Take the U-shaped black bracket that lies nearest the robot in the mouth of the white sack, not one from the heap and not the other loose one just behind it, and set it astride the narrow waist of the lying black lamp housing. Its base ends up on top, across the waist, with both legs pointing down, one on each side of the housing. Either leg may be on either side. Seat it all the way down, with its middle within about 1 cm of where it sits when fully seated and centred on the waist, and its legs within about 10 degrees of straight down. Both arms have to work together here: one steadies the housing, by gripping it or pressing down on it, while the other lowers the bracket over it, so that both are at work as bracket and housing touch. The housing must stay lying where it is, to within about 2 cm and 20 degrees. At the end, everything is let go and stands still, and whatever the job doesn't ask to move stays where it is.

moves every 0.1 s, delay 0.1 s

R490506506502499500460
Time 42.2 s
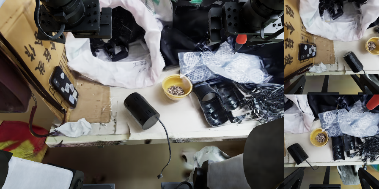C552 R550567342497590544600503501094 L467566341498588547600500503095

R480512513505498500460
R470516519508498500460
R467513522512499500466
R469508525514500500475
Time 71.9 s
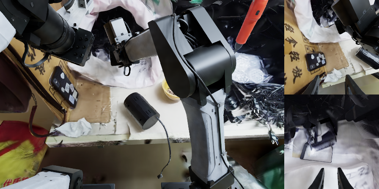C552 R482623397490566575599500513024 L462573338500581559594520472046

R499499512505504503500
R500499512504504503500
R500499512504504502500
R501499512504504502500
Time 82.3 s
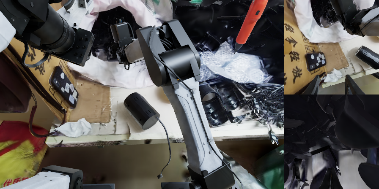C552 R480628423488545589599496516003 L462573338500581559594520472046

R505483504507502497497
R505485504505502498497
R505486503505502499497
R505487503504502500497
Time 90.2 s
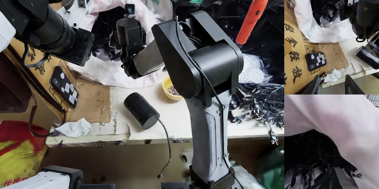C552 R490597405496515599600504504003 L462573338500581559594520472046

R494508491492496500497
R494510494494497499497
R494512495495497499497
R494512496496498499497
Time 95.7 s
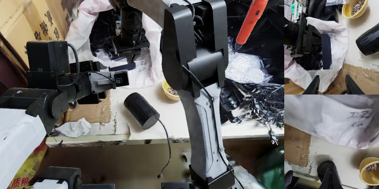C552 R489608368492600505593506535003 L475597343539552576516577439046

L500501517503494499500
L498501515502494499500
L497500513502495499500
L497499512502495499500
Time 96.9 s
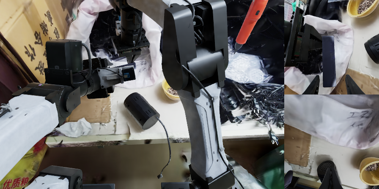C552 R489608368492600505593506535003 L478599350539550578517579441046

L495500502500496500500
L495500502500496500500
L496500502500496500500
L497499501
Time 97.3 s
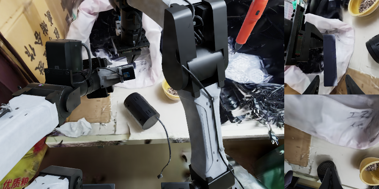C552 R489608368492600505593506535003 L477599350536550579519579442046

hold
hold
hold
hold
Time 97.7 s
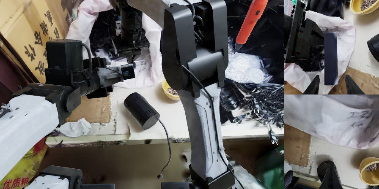C552 R489608368492600505593506535003 L477600350535550579520579442046

L501499500500501500460
L501499500500501500460
L501499500500501500475
L501500499500501500481
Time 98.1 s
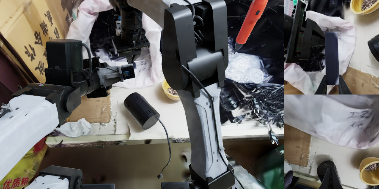C552 R489608368492600505593506535003 L477599351535550579520579442020

L501500499500501500481
L501500499500501500481
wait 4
R500500500500500500514
R499500500500500500513
R499500500500500500510
hold
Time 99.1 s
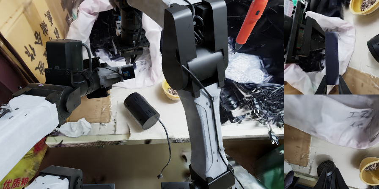C552 R489608368492600505593506535015 L477599350536550579519579442020

hold
hold
R504489500
R507477501500500499500
R516470498500501502500
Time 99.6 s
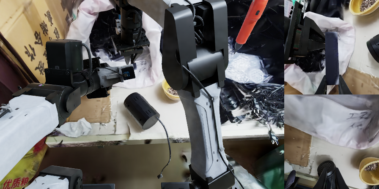C552 R489604369491599507593506535015 L477599350536550579519579442020

R525473492499501504500
R533489480498502511500
R534491473502502518500
R527492471506502523500
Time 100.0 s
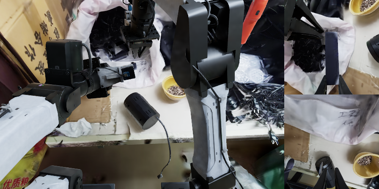C552 R500602364484599503595514529015 L477599350536550579519579442020

R517493480512502527500
R508498484514501528500 L503499494494498497490
R504503482513501529500 L507498486489496495490
R500502480513501529500 L510496480483493492490
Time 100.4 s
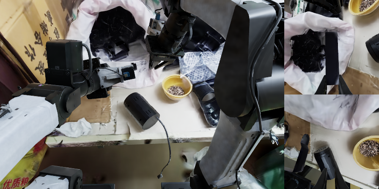C552 R509603354462592511591535522015 L478601348537553577520576438020

R498499478514501529500 L510493479481491491490
R494496473515501529500 L508495478478489491490
R490495468515501529500 L507501477476488491490
R489492480512499522500 L502504482481490493490
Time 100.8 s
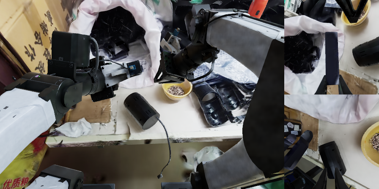C552 R511606343441578521581556520015 L483597342539561569529563428020

R486494480511500520500 L501505484481490494490
R484498477510501521500 L502506484481490494490
R487503474507501518500 L504502488484491495490
R485507478507501516500 L506502487483491494490
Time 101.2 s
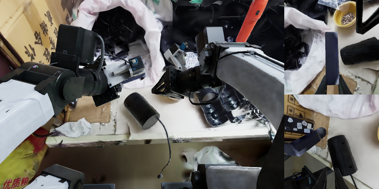C552 R508608333429565527570568522015 L485598337539570560537548421020

R483511487508501513500 L506504487482490494490
R486513490506500510500 L504503490484492495490
R489512497505500507500 L505505490483492494490
R491510505506499505500 L506506491483492493490
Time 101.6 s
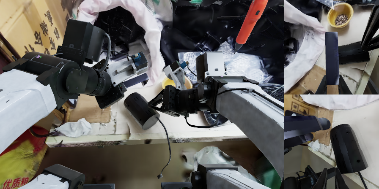C552 R506613329424558530565573521015 L486600334538576552545534417020

R492511503505499504500 L507505492485493493490
R494512501504498503500 L509506492485494493490
R496510501504498502500 L510506494485494493490
R497509500504498502500 L511506495485495493490
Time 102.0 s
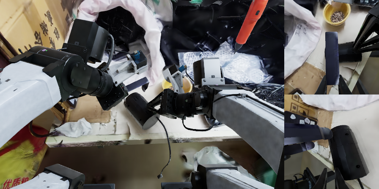C552 R505616330424556532564574523015 L488603332539581544551520417020

R497507499503498502500 L509504496489496494490
R497507498503498502500 L508503497490497495490
R498506498503498502500 L507502498491497495490
R498508497503498502500 L507504499490497495490
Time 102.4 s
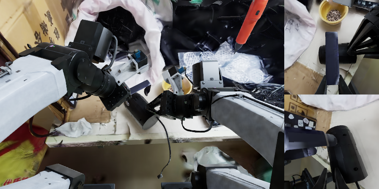C552 R505618330424556532564574523015 L490606331542583537555510417020

R499508497503498502500 L507505499490496495490
R498506497503498502500 L506502499492497496490
R498506496 L505499500495498497490
R499506496 L503497500496498498490
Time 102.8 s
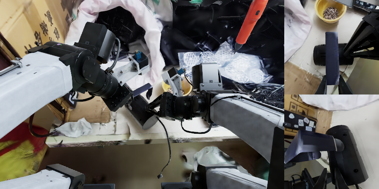C552 R504619330422554532562574525015 L491608331543584532557502418020

R499506496 L503496501497499498490
R499506496 L502497501498499498490
R499506496 L502497500
R500506496 L501498500
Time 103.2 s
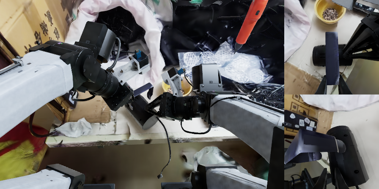C552 R504619330422553533561574527015 L492608331544584531557501418020

R501506496
R501506496
R501506496497500498500
R501506496497501498500
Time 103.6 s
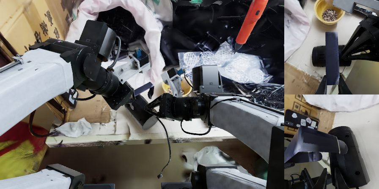C552 R504619330421552533561574529015 L492607331545584531557499418020

R502506496497501498500
R502506497497501498500
R502505497497501499500 L501503500
R502505497497501499500 L503505499500499501490
R502504497497501499500 L504507499
R501504497 L504509499
R501504497 L503512499
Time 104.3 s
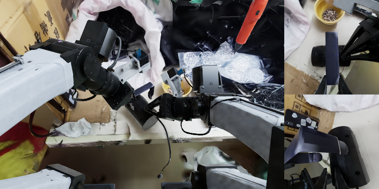C552 R504619330421552533561574529015 L493607331545584531558498419020

R501504497 L501516499
R501504497 L500517499
R501504497 L500516500
R501504497 L500516501
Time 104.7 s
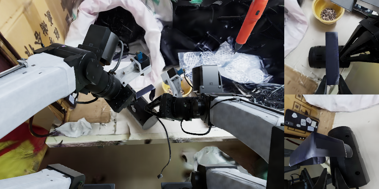C552 R504619330421552533561574529015 L493610330546584530558497419020

R501504497 L499516501
R501504497 L498516501
R501504497 L498515501
R501504497 L498515501
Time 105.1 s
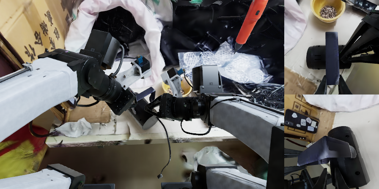C552 R504619330421552533561574529015 L494613330546584530559497419020

R501504497 L498516501
R501504497 L498517501
R501504497 L498516501
R501504497 L498515502
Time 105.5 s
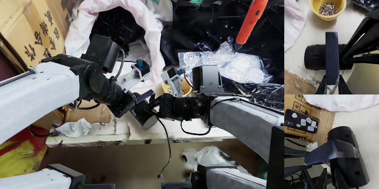C552 R504619330421552533561574529015 L493616330545584530559497419020

R501504497 L498515502
R501504497 L498515502
R501504497 L499515502
R501504497 L499514502
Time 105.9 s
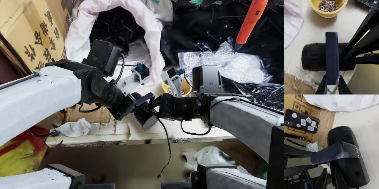C552 R504619330421552533561574529015 L493619330545584530559497419020

R501504497 L499515502
R501504497 L498515502
R501504497 L498514502
R501504497 L498514502
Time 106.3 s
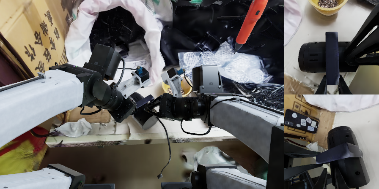C552 R504619330421552533561574529015 L493622330545584530559497419020

R501504497 L499514501
R501504497 L499515501
R501504497 L499514501
R501504497 L499511501
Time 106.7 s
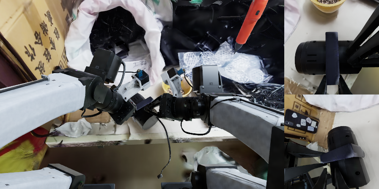C552 R504619330421552533561574529015 L493624330545584530559497419020

R501504497 L499508500
R501504497 L498507500
R501504497 L498507499
R501504497 L498507499
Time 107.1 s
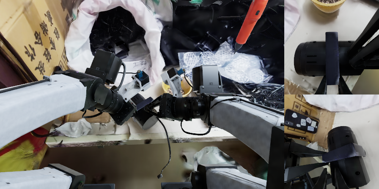C552 R504619330421552533561574529015 L493625330545584530559498419020

R501504497 L498507499
R501504497 L498505499
R501504497 L498504499
R501504497 L497504499
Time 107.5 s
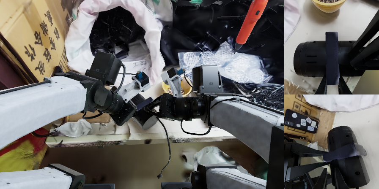C552 R504619330421552533561574529015 L493625330545584531559498419020

R501504497 L497504499
R501504497 L497504499
R501504497 L497504499
R501504497 L497504499499499502523
R501504497 L497504499499499502523
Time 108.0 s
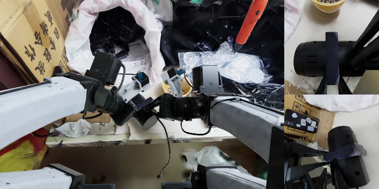C552 R504619330421552533561574529015 L493625331545583532559499419022

R500504497 L497503499499499502520
R501504497 L499502498
R501504497 L499502498
R501504498 L499502498
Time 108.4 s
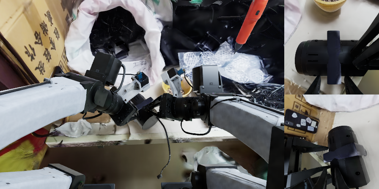C552 R504619330421552533561574529015 L493626331544584532559500419042

R501504497 L499502498
R501504497 L495494494
R501504498 L490485491
R502494497 L486476487
R504485497 L484467487
R507474495 L484461486
R509464497 L484459484
